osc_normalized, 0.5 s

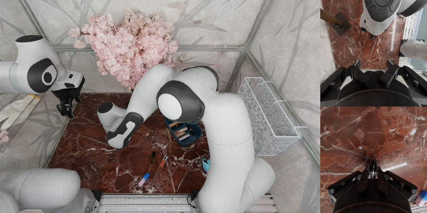R 317 165 27, 0 0 -100, -33 -94 0, 19. L 333 311 329, 1 2 -100, -100 -2 -1, 85. Camera -117 -76 872, 65 0 -76, 0 -100 -1

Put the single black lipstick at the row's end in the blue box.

[0.097, -0.330, 0.230, 0.009, -0.005, -0.180, 0.99, 0.000, 0.000, 0.000, 0.000, 0.000, 0.000, -1.00]
